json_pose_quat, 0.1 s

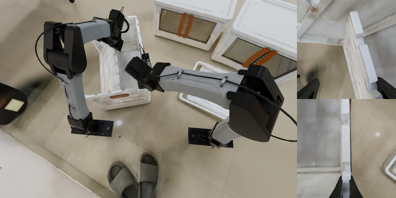R 258 29 277, 49 12 -86, 24 -97 0, 11. L 509 293 243, 41 51 -75, -3 -82 -57, 92. Camera -18 -13 821, 30 5 -95, 8 -100 -3
{"right": {"position": [0.258, 0.029, 0.277], "rotation": [0.033, -0.958, -0.116, -0.261], "gripper": 0.011}, "left": {"position": [0.509, 0.293, 0.243], "rotation": [0.290, -0.934, 0.078, -0.196], "gripper": 0.092}}

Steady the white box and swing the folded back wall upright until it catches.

{"right": {"position": [0.264, 0.013, 0.268], "rotation": [0.006, -0.962, -0.083, -0.261], "gripper": 0.000}, "left": {"position": [0.479, 0.336, 0.254], "rotation": [0.302, -0.937, 0.064, -0.163]}}
